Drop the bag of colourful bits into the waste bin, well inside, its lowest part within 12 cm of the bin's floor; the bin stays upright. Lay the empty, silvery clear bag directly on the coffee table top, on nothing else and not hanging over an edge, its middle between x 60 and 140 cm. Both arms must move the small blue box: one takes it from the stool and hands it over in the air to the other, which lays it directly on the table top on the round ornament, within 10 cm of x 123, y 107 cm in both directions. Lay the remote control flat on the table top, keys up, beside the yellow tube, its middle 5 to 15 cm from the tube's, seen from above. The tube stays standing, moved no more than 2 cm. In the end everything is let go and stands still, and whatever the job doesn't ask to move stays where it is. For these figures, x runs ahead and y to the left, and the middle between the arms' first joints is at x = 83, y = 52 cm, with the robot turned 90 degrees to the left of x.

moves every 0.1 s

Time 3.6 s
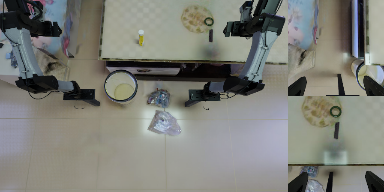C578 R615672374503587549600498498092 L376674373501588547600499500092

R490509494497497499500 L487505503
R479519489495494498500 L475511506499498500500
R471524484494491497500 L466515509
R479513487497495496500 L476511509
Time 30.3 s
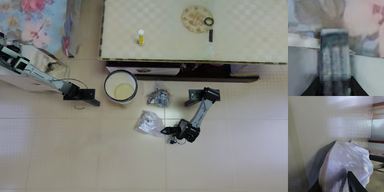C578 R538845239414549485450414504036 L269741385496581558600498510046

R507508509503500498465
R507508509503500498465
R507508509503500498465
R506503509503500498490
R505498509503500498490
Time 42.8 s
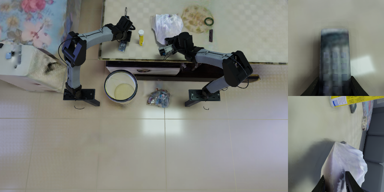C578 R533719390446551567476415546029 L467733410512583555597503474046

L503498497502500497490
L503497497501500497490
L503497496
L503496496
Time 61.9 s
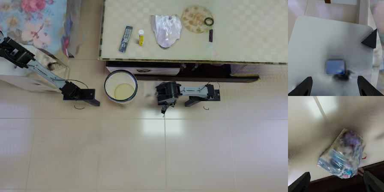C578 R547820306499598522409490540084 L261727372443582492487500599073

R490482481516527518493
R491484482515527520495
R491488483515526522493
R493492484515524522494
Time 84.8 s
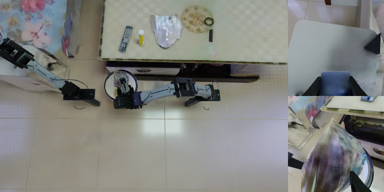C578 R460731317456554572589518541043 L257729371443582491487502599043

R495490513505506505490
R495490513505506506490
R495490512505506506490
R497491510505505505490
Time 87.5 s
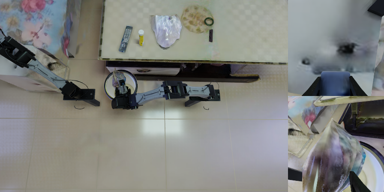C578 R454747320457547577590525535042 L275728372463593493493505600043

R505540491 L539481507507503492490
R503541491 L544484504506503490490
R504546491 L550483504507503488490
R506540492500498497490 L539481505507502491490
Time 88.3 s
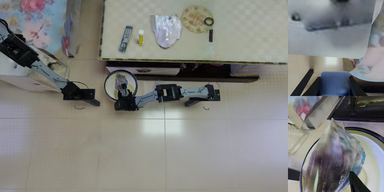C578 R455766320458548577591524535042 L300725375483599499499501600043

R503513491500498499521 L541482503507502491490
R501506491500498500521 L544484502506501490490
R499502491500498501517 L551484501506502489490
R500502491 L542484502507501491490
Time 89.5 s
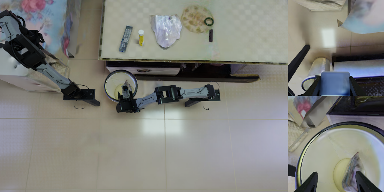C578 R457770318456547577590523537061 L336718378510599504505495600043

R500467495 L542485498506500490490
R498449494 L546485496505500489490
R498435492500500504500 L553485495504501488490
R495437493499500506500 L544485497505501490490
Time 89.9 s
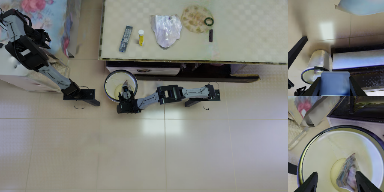C578 R459763316457547577590519539061 L348716378518598505507493600043

R495441503498500508500 L543485496505501490490
R499448512497501508500 L545486494505501489490
R501450520496501507500 L552486493504501488490
R499455518496500507500 L543486494504500490490
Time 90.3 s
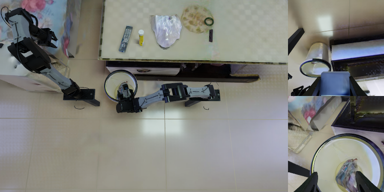C578 R459751317454546576589525538061 L360714378526596507509491599043

R498455529495500509500 L543486494504500489490
R498458535494499509500 L546487493504500488490
R500460541494498509500 L552486492504501487490
R499465534495497507500 L543487492504501488490
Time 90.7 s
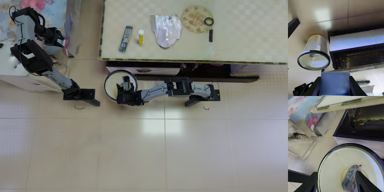C578 R459742327451545575587535536061 L372711378533594508511488599043

R500463528494496508500 L543487492504500488490
R501460523493495510500 L546487491503500487490
R501454523491495513500 L552486491504501485490
R500458521493496512500 L542487492504500487490
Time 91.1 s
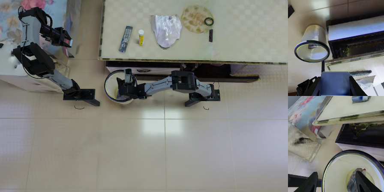C578 R459735334446545571582545535061 L385709377542590507513486598043

R501458522493497513500 L541487493504500486490
R502460522492497513500 L544487494504501485490
R504458524491497515500 L551486493504502483490
R502460521493498514500 L542487493503501485490
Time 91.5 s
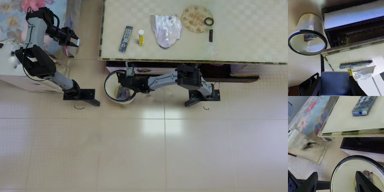C578 R460727340440543568577556532061 L397708377551586507514483597043

R504457522493498515500 L542486492503501484490
R505457522493498516500 L544486493503501483490
R508454526492498518500 L551484491502502481490
R506458522493498515500 L541485491501501483490
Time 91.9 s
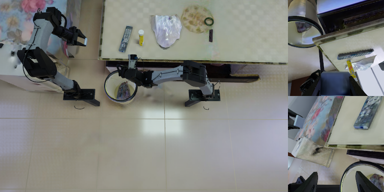C578 R462718347436539566569567528061 L410706377561579508515479596043

R507456522494498516500 L540484491500501482490
R508455522495497517500 L542483491501502481490
R511451526494497519500 L548482490500503479490
R510458522495497515500 L537483488499502482490
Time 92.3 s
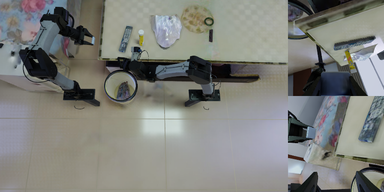C578 R464709355431532565559577524061 L422704378571570507515475596043

R508456522496497516500 L534482488498502481490
R506456522497496517500 L534481489498503481490
R507453526497496518500 L539480488498505479490
R508458522498496515500 L531482487497504482490
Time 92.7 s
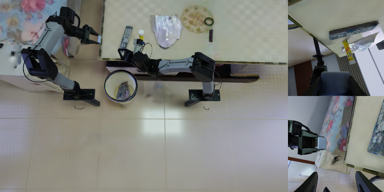C578 R465700363427524564547586521061 L432701379580560505515471595043

R502465517498496511500 L529484486496505481490
R497472511499495509500 L528485488496505482490
R493474510499496508500 L528485487495506482490
R492473511500496508500 L524487486494506484490
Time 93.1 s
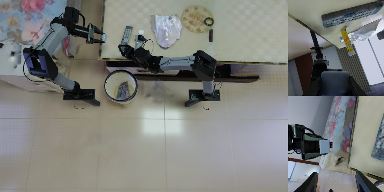C578 R465697366425521563542588520061 L440698379587549503515468594043

R492475510500497508500 L517491487493505487490
R494482508500497506500 L514494488493505488490
R496486507500498504500 L512496489494505489490
R496487507500498504500 L511496488495505489490
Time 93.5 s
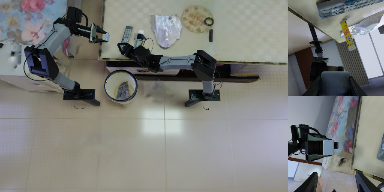C578 R464695367424520562540589521061 L445696379591542499515468594043

R497486507500498504500 L511496488495505489490
R496486507500498504500 L511495488495505490490
R498488506500498503500 L510495488494505490490
R498493502 L508497488494505491490
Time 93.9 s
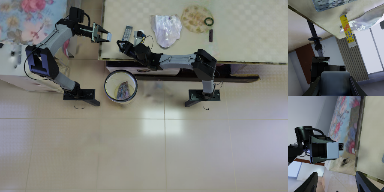C578 R463692369423517561537591521061 L448695379593537497516468593043

R499498500 L504498489495504493490
L502499489495504494490
L501498489497503495490
L501498490497503495490
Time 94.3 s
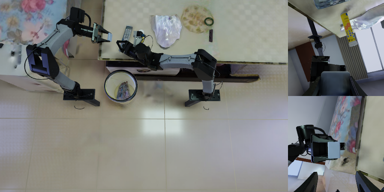C578 R463692368422517560536591521061 L448695378594535495516470594043

L501498490497503495490
L501497491498502496490
L501496494499502497490
L500496496
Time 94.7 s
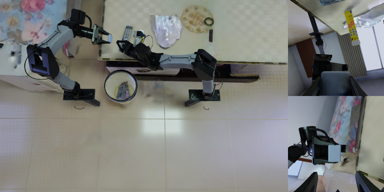C578 R463692368422517560536591521061 L449695376595532493517472595043

L500496498
L500497499
L500498499
L499498499
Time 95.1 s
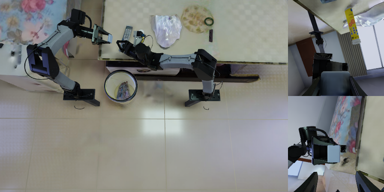C578 R463692368422517560536591521061 L449695376595531492517472595043

L500498499
L500498500
L500498500
hold
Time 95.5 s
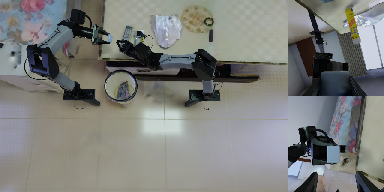C578 R463692368422517560536591521061 L449695376595531492517472595043

hold
hold
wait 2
R493499505
R486498510500501500500
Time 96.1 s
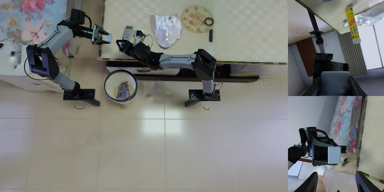C578 R462690369422516561536591521061 L449695376595531492517472594043

R480501513499501500500
R479509514498501499500
R480512512498501498500
R483511511
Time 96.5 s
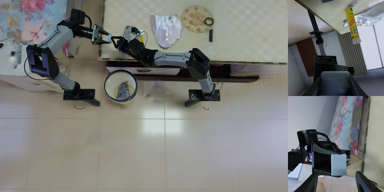C578 R455690374423517562536591520061 L449695376595531492517472594043

R485509508
R491508505
R492509504
R493510504
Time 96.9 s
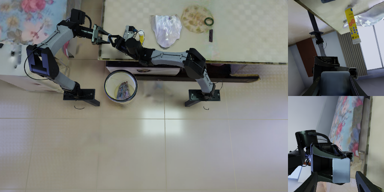C578 R451690375423516562536591520061 L449695376595531492517472594043

R492511504
R492512504
R491512504
R491512504
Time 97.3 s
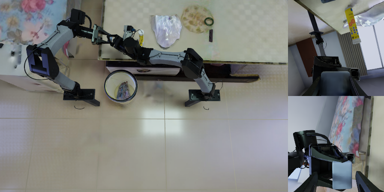C578 R449691377423516562536591520061 L449695376595531492517472594043

R494511503
R497510501
R498509500
R498509500
R498509500
R498509500
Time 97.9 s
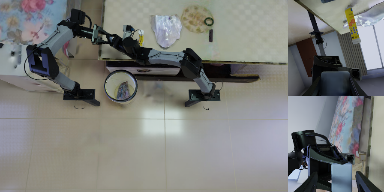C578 R448692377423517562536591520061 L449695376595531492517472594043

R499509500
R499506500
R499503499
R500501500
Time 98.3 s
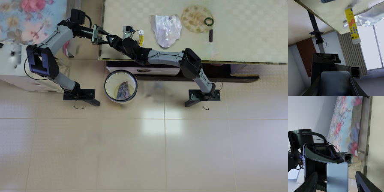C578 R448693377423518562537591519061 L449695376595531492517472594043

R500501500499500500460
R500500500499500500460
R500500500499500500460
R500500500500500500469
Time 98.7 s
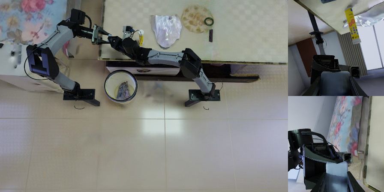C578 R448694377423518562537591519031 L449695376595531492517472594043

R500500500500500500470
R500500500500500500470
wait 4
L500499500500500500529
L500499500500500500529
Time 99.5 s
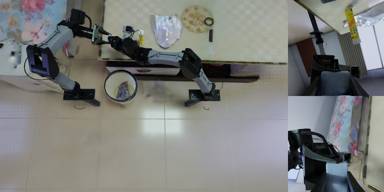C578 R448694377423518562537591519031 L449695376595531492517472594058

L500499500500500500523
hold
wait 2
R507497497 L495493501
R513495493 L490486501
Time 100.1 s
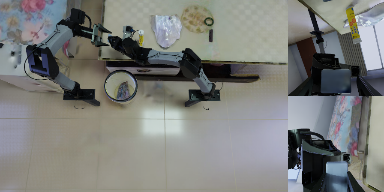C578 R448695377424519562537591518031 L449693375594532491518474595070

R527492492500501498490 L487482503
R540483492500502497490 L484482505503500498500
R548466493501502498490 L484483506504500498500
R539462495 L489489506504500498500
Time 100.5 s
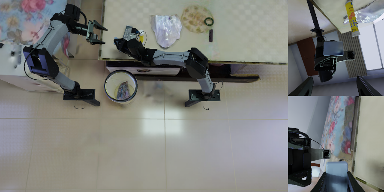C578 R458695376425525562543589516031 L444686375594532492518472594070

R538469504501502496490 L487487507503500498500
R539484511499503489490 L482484506
R544491516498504485490 L478479510
R545485519499503485490 L485489512503500498500
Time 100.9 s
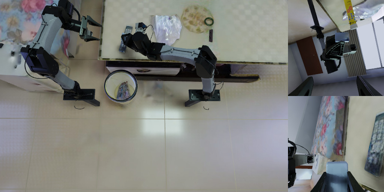C578 R470695381433539563557582509031 L439677375594532492517473595070

R544477518500502486490 L493501512504501498500
R535469515502500490490 L498507509
R534464514502498490490 L498509507
R536466512501497488490 L498509507497499499500
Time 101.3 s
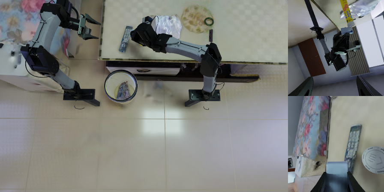C578 R483697388445556562573569503031 L438676376594532492519467593070

R530468510502497491490 L498508507496499499500
R531469511502497491490 L498508505496499499500
R534474510500496489490 L499505503497499500500
R532475509500496490490 L499503501
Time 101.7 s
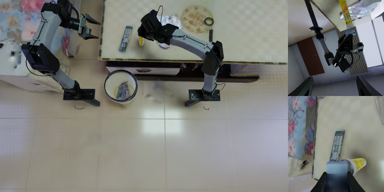C578 R494696393454568558583556500031 L438678377595531492518469593070

R533477513501496491490 L500502499
R534482513500495490490 L500502499
R537487515499495488490 L500502499
R524487511501496492490 L500502499
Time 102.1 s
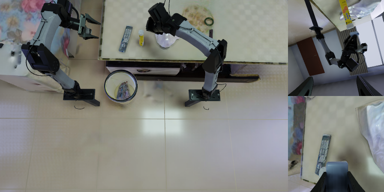C578 R506693398463575554589545499031 L438678377595531492518469594070

R522494513501496493490 L500502499
R525503514499495490490
R533508519497496488490
R526505517499496491490
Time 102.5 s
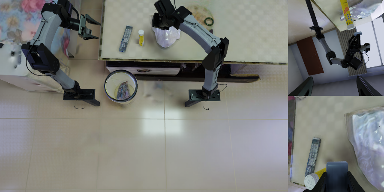C578 R516694404470580551593536498031 L438678377595531492517471594070

R525504517499496492490
R526505516499495492490
R531507521499496491490
R526506517499497492490
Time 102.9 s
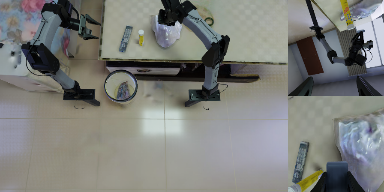C578 R526697411476584548596529498031 L438678377595531492517471594070

R525507516499496493490
R526507516499496493490
R532508520499496493490
R526507516500497494490
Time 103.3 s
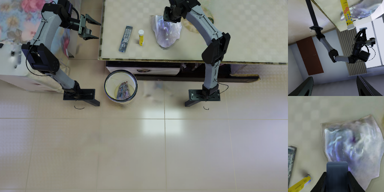C578 R535700417481587546597523497031 L438678377595531492517471594070

R526508515500496494490
R527509515499496493490
R532512518498496493490
R527510515499497494490
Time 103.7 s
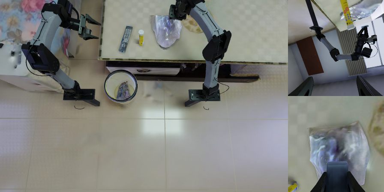C578 R545704424486588545598517497031 L438678377595531492517471594070

R527509513499497494490
R527509513499496494490
R533511516499496494490
R528510512499497495490
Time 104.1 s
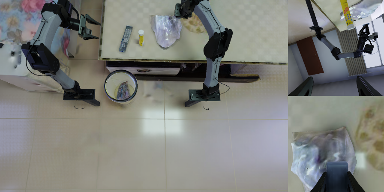C578 R555708429490590543599512497031 L438678377595531492517471594070

R528511511498497495490
R528511511499496495490
R532514514498496495490
R527512511499497495490
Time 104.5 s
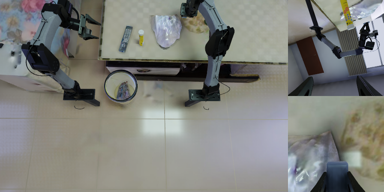C578 R566712434494591541600508496031 L438678377595531492517471594070

R527514510499496495490
R527515509499496495490
R533519510499496495490
R527519507498497496490
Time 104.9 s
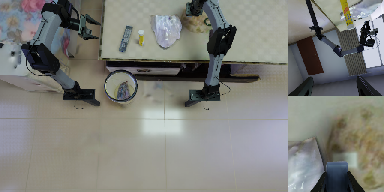C578 R576715438497591542600505497031 L438678377595531492517471594070

R525527503496497496490
R521533501496496496490
R520537500495496497490
R519537497494497497490
